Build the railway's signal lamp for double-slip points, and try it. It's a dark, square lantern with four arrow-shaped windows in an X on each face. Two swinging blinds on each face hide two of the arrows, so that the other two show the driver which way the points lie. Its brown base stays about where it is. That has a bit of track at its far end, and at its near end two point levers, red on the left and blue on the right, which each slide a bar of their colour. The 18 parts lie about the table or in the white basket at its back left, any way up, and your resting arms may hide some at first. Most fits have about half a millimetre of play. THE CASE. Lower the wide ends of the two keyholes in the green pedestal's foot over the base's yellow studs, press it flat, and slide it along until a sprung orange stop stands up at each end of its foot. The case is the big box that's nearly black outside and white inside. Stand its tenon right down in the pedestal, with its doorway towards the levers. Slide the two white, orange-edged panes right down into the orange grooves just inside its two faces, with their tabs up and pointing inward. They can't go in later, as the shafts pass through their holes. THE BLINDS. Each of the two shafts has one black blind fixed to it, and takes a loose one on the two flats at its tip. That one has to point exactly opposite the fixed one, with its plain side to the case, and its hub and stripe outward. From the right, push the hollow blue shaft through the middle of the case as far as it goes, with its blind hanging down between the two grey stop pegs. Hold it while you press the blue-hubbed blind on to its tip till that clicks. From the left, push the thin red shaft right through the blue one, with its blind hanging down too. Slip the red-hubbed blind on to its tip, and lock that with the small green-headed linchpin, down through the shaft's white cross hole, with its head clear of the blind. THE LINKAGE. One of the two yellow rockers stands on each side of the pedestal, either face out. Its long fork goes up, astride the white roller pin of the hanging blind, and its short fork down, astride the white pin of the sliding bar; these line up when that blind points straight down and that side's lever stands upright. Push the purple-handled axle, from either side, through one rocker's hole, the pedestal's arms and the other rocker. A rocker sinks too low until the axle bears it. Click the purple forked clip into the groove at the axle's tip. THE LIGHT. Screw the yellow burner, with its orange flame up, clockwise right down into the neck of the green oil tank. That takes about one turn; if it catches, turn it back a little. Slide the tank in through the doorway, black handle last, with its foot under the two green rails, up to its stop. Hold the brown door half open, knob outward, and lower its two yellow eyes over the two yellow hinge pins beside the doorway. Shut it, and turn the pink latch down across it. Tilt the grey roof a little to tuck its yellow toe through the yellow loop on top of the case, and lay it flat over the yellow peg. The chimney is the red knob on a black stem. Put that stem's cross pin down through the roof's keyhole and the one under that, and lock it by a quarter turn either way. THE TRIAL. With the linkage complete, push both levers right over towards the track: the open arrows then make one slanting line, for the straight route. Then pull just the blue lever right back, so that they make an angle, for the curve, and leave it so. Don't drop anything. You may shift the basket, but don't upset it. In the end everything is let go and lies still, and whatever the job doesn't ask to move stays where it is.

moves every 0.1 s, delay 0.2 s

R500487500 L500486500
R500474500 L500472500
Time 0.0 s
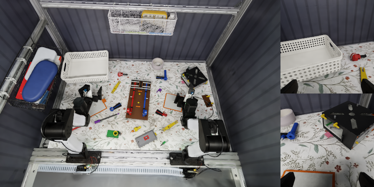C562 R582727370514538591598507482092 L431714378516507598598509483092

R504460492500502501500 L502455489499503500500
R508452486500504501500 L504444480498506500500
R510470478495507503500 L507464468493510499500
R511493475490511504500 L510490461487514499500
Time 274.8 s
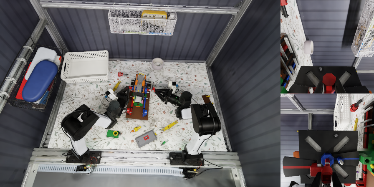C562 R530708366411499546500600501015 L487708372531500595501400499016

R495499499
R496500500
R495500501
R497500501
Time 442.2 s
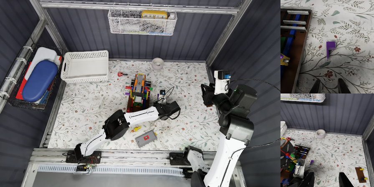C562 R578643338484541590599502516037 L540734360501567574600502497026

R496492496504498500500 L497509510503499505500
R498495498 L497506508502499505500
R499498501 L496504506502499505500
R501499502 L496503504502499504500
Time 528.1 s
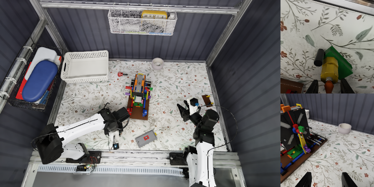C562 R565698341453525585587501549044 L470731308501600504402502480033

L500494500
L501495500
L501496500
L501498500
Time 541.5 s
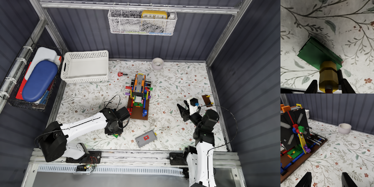C562 R565698341453525585587501549044 L470735308500600500599500511036

hold
L499500500500500500493
L499500500500500500493
L499500499500500500495
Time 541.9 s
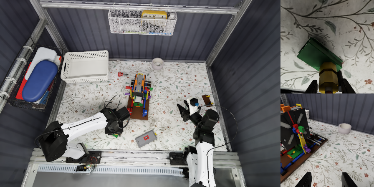C562 R565698341453525585587501549044 L470735308500600500599500511031

hold
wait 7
L501499500500500500490
L501499500500500500490
L500499500500500500493
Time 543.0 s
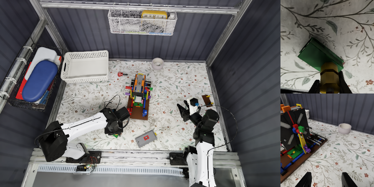C562 R565698341453525585587501549044 L470735308500600500599500511026

L500499500500500500493
L500499500500500500493
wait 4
L500499500500480500490
L500499500500460500490
L500499500500443500490
L500499500500434500490
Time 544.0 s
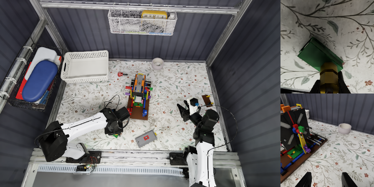C562 R565698341453525585587501549044 L470735308500600499595501530026

L501499501500450500490
L501499502500468499490
L501499502500483499490
L501499501500491499490
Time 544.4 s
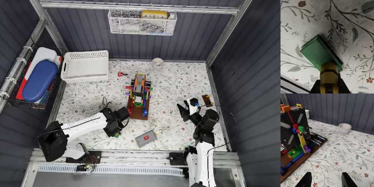C562 R565698341453525585587501549044 L470735307499600499574501567026

L502499501500494499490
L501499501500496500490
L501499501501498500504
hold
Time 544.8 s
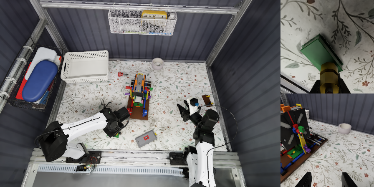C562 R565698341453525585587501549044 L470735307499600499570501572026

L501499501500500500490
hold
hold
L501499501500522500490
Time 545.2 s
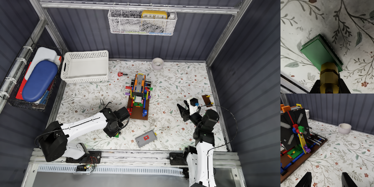C562 R565698341453525585587501549044 L470735308499600499569501573026

L501502500500543500490
L500503500500560500504
L500505500500570500500
L500507500500575500500
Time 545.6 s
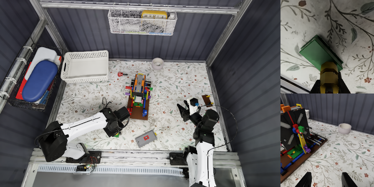C562 R565698341453525585587501549044 L470734308500600500586500552025

L500509499500577501490
L499510499500578501490
L498512498500578501504
L498513498500579502500
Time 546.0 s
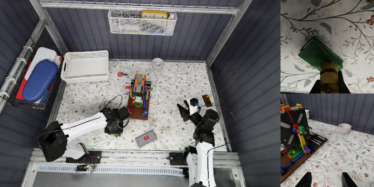C562 R565698341453525585587501549044 L471735308501600501599499484025

L498513497500579502500
L497513497500579502490
L497514497500579502490
L497514497500579502504
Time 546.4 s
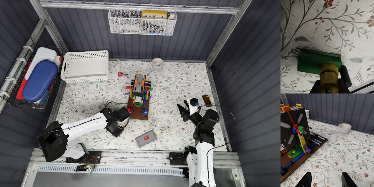C562 R565698341453525585587501549044 L470735308501600501563500423025

L498514497499580502500
L498513497499559502500
L498513496499538502490
L498513496498520501490
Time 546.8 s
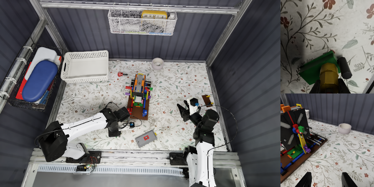C562 R565698341453525585587501549044 L470735309501600501499501400025

L498514497498511501504
L500500500500500500500
L500500500500500500490
hold
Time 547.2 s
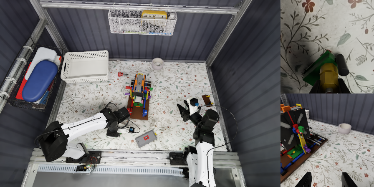C562 R565698341453525585587501549044 L470735309501600501485501401026

hold
hold
hold
hold
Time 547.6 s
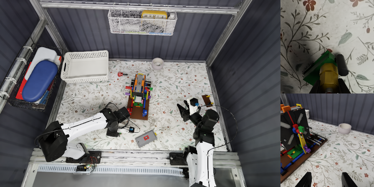C562 R565698341453525585587501549044 L470735309500600502486502401026

hold
L502500500500500499504
L502501500500500499490
L501501500500500499493
L501501499499500499493
L501500499499501500493
hold
